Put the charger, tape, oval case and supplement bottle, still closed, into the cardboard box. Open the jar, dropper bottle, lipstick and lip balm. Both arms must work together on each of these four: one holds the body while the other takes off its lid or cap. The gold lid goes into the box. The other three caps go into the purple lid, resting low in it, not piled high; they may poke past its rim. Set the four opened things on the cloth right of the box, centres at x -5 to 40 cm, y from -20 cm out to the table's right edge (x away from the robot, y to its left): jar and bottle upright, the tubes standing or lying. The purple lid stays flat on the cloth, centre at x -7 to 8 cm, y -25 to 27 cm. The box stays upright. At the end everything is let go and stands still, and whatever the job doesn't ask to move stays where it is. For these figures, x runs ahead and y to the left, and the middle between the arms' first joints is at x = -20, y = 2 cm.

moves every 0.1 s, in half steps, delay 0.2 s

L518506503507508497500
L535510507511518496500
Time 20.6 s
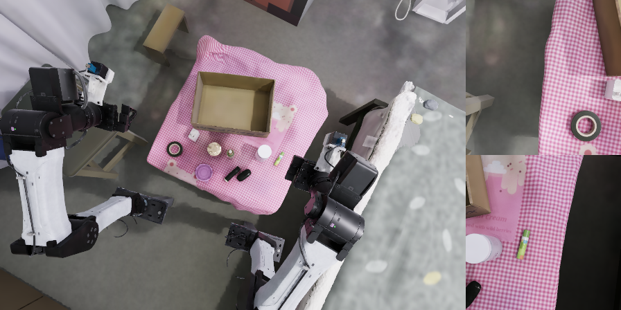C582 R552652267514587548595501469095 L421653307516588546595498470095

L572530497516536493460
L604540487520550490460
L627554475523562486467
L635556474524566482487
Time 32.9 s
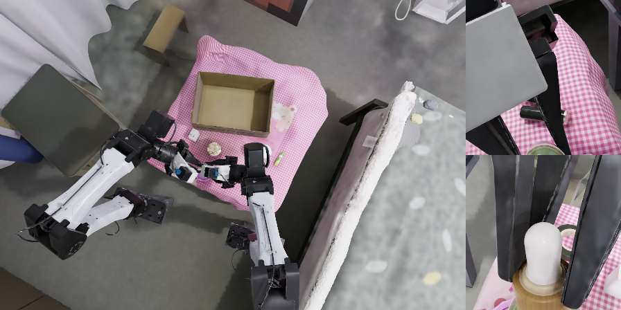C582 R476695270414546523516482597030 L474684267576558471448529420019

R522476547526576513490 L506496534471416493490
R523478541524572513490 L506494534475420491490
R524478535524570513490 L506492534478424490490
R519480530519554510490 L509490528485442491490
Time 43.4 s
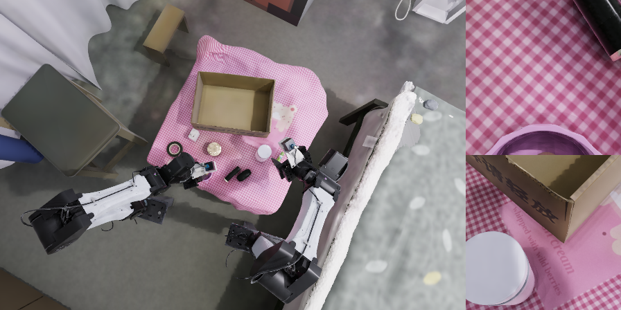C582 R539700282459572556581501558071 L473726268556582513523499403027

R492510486480512486500 L445424534499440504500
R507506497491508492500 L437438555499428506500
R513502505497506495500 L438462590497420507500
R511500506 L443472618495416505500
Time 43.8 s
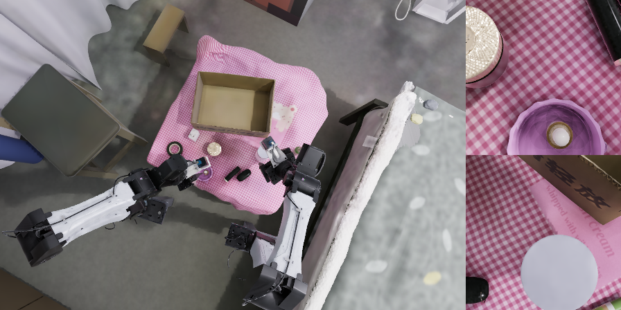C582 R530700278468584544583502556071 L468715270553582524541500409027

R511500506 L457474630497418504500
R511500508 L468472626498424502500
R511500508 L483470601502444498518
R511500508 L491470580503460496518
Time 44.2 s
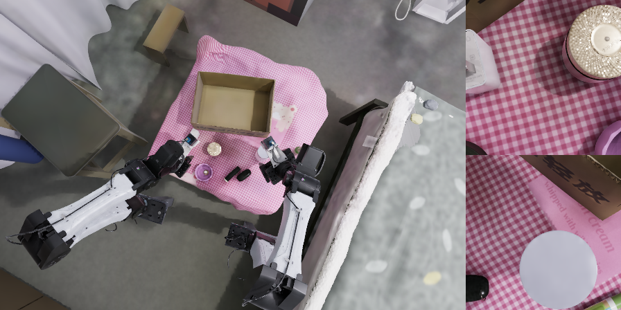C582 R530700278469584544584503554071 L459713286535586538574500433027

R511498508 L495476548505476497510
R509498508 L498478532505486497500
R506498509 L500480520505492497500
R505498507 L501480518505494497500
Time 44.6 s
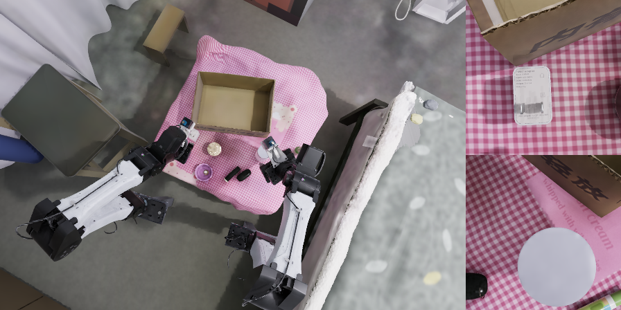C582 R531700278470585543584502554071 L458711295526586543585500448044

R503500505 L501480518504494499500
L501480518504496499500
L501484516504496499500
L499492508
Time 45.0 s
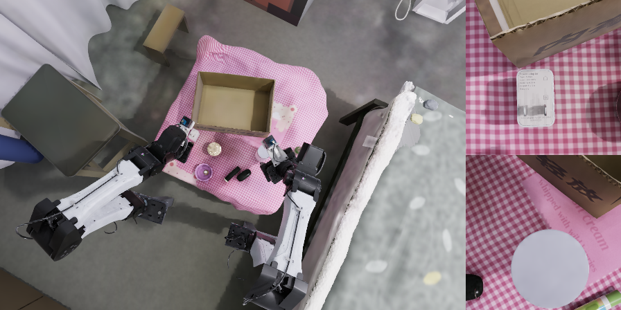C582 R531700278471585544584501554071 L458710296526586544586499450044

hold
hold
hold
hold
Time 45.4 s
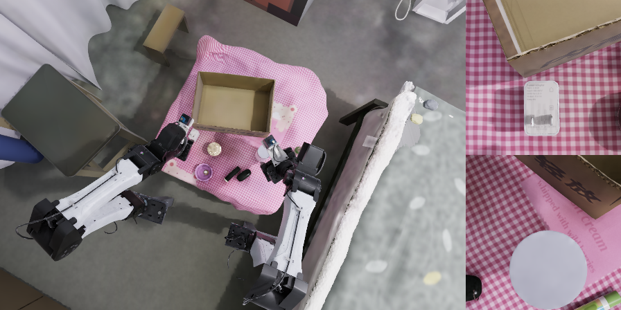C582 R531700279471585544584501554071 L458709298526585546587500451044

R498508512502500498500
R498516522505502497500
R492536533
R483554537504502499500
R478568529
R479566525500502500500
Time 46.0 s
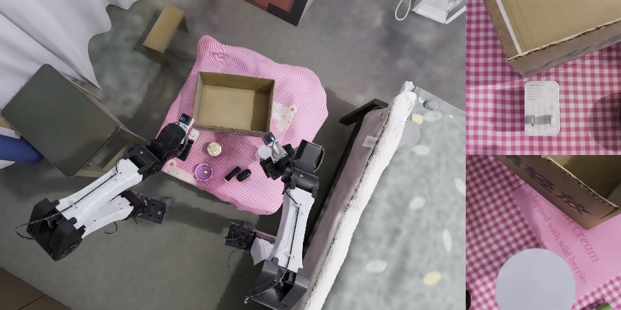C582 R531702283472584546584499554071 L458709298526585546587500451044

R485548517500500500500
R488536512498500500500
R492524500
R493518495
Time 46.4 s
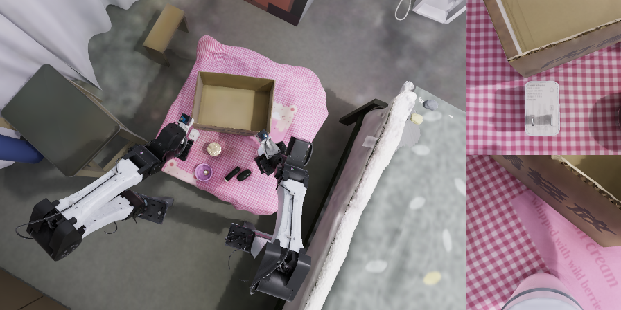C582 R528710286471584545584500554071 L458709298526585546587500451044

R496516491
R494516489
R494516489
R494516487
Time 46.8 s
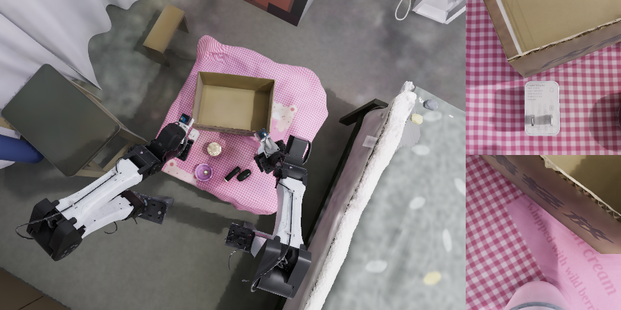C582 R528711288472584546584499554071 L458709298526585546587500451044

R494512489
R497508493
hold
hold
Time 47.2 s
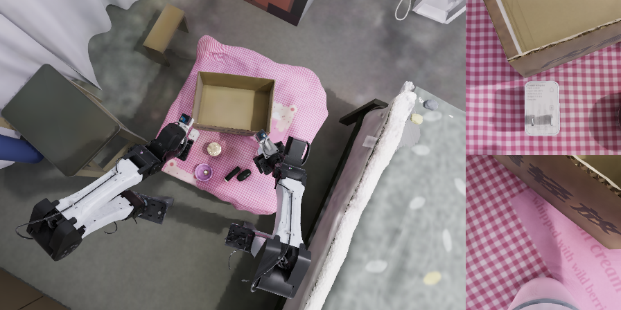C582 R527713286471585545584500554071 L458709298526585546587500451044

hold
R500500500500500500460 L506508509502500498500
R500500500500500500460 L513514519505500497500
R500500500500500500460 L518534532505500495500
R500500500500500500460 L521548541507500495500
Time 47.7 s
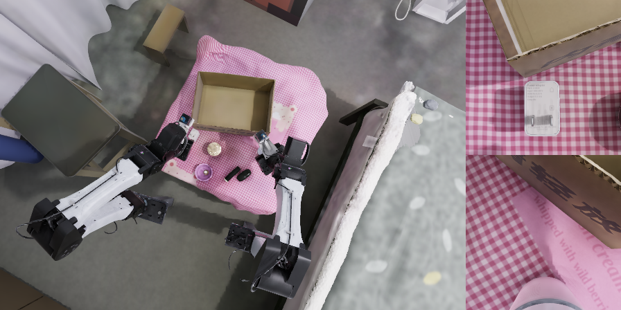C582 R527713286471585544584500554052 L458709298526585545587500451044

R500500500500500500460 L517556538505500497500
R498500500500500500460 L515560529
R497494493498500502490 L510546520502502498500
R496486489494500501490 L508534514
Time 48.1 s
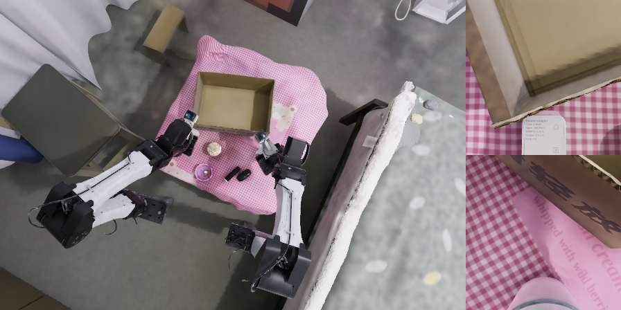C582 R527713286472585544584500554051 L461717303525585546588500453044

R492454488492498500490 L503520505502504498500
R490420490490498498490 L498512500
R487374504491498494490 L495512495
R486338518498498489490 L494514491
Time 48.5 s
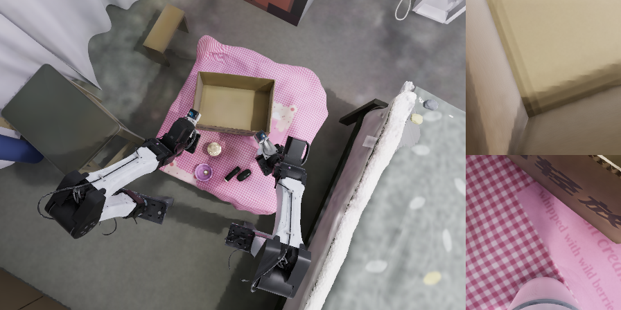C582 R526712285471587541584503554051 L462721306525585547588500453044

R489336539500512488490 L494514491
R491352549500524490490 L494514491
R495402580499548494490 L494514491
R501444612500566498490 L496512491
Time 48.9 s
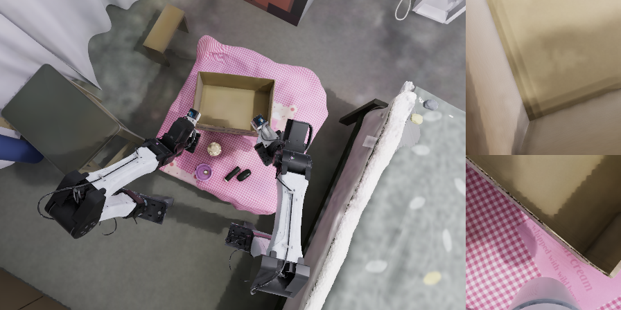C582 R524688293476587543584496555051 L462721306525584548588500453044

R503484635502580502490 L499506494
R508490652507588503490
R511502657517590505490
R511512657523590506490
